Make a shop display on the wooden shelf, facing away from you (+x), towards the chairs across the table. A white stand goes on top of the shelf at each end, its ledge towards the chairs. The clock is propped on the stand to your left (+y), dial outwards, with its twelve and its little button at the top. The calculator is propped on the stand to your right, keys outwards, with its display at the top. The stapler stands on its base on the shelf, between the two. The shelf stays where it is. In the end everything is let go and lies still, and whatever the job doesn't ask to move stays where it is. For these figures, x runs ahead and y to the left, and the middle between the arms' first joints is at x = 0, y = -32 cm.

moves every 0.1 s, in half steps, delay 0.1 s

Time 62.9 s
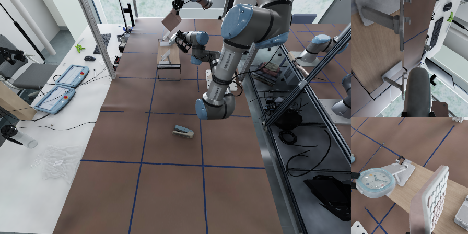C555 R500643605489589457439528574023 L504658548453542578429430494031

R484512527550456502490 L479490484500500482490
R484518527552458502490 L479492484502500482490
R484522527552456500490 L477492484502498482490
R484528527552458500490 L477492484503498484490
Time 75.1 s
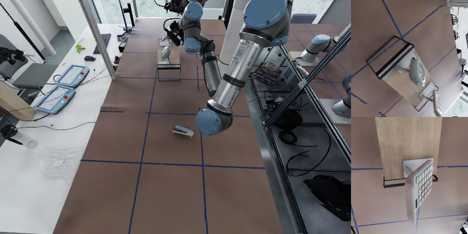C555 R492643607480585550402479497088 L503632493478575563428444541085

R500492502 L503496490496502502500
R500492500 L503496492
R500494500 L503496492
R500494500 L503496492498502502500
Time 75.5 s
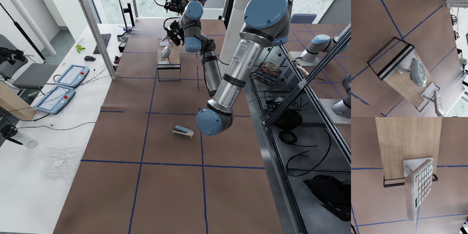C555 R492642607480585550402479497088 L504631492478575562429444542085

R500496500 L503496492
L503496492498504502500
R500496500 L503496492
L503496492
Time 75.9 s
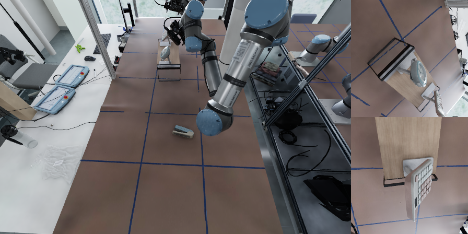C555 R492642607480585549402479497088 L504631491478575562430444543085

L503496492496502500500
R500498500 L503496492
L501498494
L502498496
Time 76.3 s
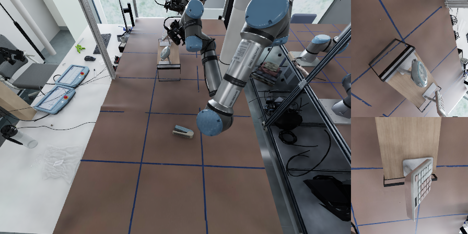C555 R492642607480585549402479497088 L504630490478576561430444545085

hold
hold
hold
hold
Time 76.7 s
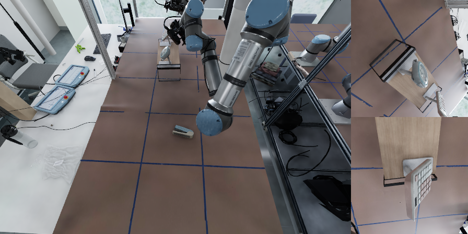C555 R492642607480585549402479497088 L504630490478576561430444545085

hold
L496514498498502502500
L487552489495506506500
L476612474487512513500
L468688451478518520500
L471764418466526529500
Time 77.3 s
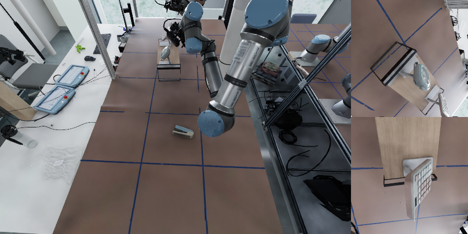C555 R492642607480585549402479497088 L502638488477577559434443549085

L480726427470522525500
L497770394462530529500
L505702413470524521500
L525752369460532527500
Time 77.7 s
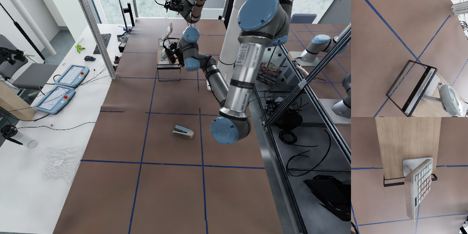C555 R492642607480585549402479497088 L500668478474582550447444563085

L525692394470526521500
L551740341456538528500
L546682372466530521500
L573718311454542528500
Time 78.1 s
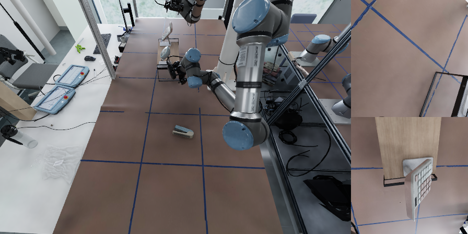C555 R492642607480585549402479497088 L504694463471586541461450578085

L562664348464534521500
L587684288454546526500
L568634332463536519500
L588640276454548524500
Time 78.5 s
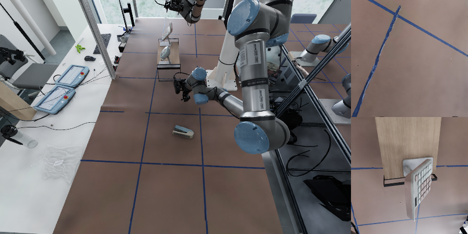C555 R492642607480585549402479497088 L512716442468590531479462590085

L568598324463538519500
L580594277456548522500
L582576250452554524500
L565554294461544519500
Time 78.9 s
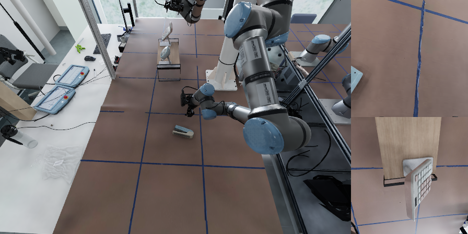C555 R492642607480585549402479497088 L521729418465591521500477597085

L561536288459546519500
L549516311465542517500
L537506344471536514500
L525500390479526510500
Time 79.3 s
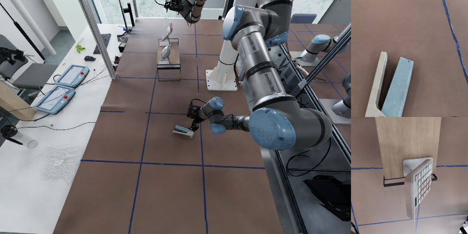C555 R492642607480585549402479497088 L528733394461591514519493598085

L514498431487516507500
L509500461492508503500
L504500480
L503500488
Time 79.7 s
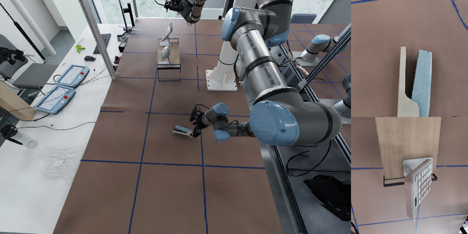C555 R492642607480585549402479497088 L530733386459591512526499597085

L501500492
L502500496
hold
hold
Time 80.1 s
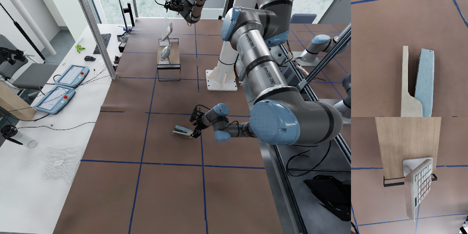C555 R492642607480585549402479497088 L530733385459591511526500597085

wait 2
L492508505
L485516509
L479522512
L475530514
L475536512
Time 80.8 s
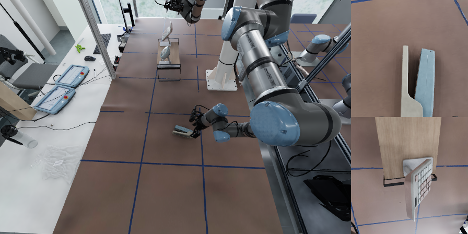C555 R492642607480585549402479497088 L529735386459591511526500597085

L477540510
L477542510
L479544508
L479544508
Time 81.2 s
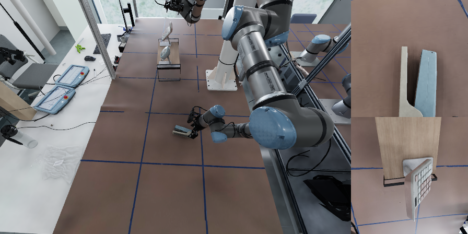C555 R492642607480585549402479497088 L526739387459591511526500597085

L479544508
L477544510
L483534507
L485528507
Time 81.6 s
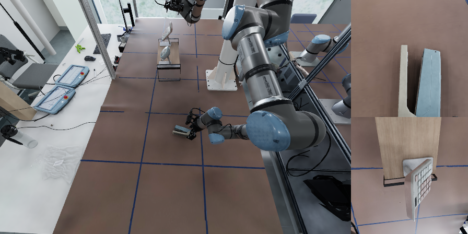C555 R492642607480585549402479497088 L524744387459591511526500597085

L487524507
L491516507
L494508504
L496502504502500500460
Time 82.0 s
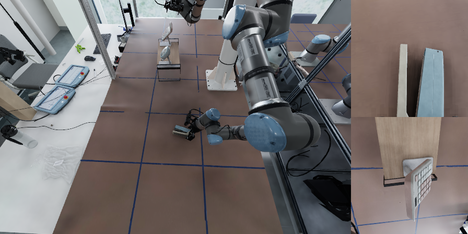C555 R492642607480585549402479497088 L523747388459591511526500597085

L498500504502500500460
L498498504502500502460
L498500504
L498500504500500502460
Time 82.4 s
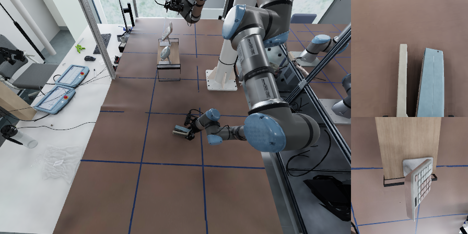C555 R492642607480585549402479497088 L522747388459591511526499597062

L498500502500500500460
L500502502500500500460
L500502500500500498460
L500502500500500498460
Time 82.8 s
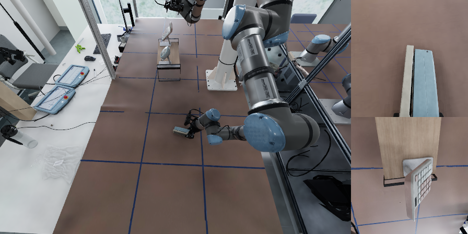C555 R492642607480585549402479497088 L522747388459590512526499597051

L500502500500500498460
hold
hold
hold
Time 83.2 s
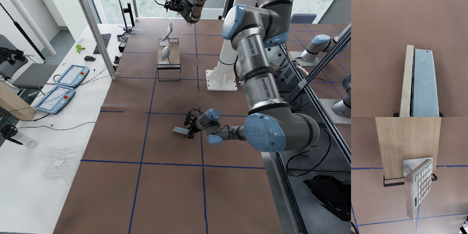C555 R492642607480585549402479497088 L522747388459591512526499597051

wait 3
L500456500
L500410500
L501386538510502497490
L502378576522506494490
L501382612531508489490
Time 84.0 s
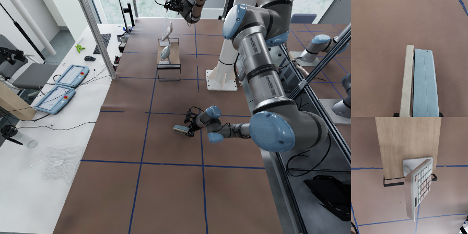C555 R492642607480585549402479497088 L522738390460591514526497596051

L503388636539510489490
L502390648543512486490
L502416618533510489490
L500416622535510489490
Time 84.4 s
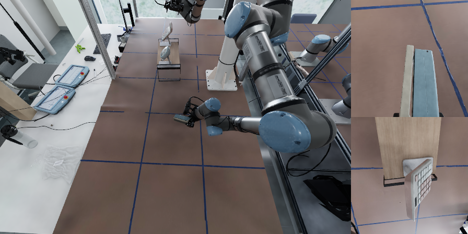C555 R492642607480585549402479497088 L523726404465590527529483594051

L500414626535510489490
L501406638539510489490
L502398648543510486490
L503394654545512486490
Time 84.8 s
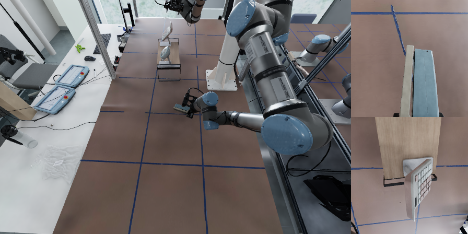C555 R492642607480585549402479497088 L523716419470586542531467589051

L502416620535510489490
L502416620535510489490
L502414624537510489490
L501406636539510489490
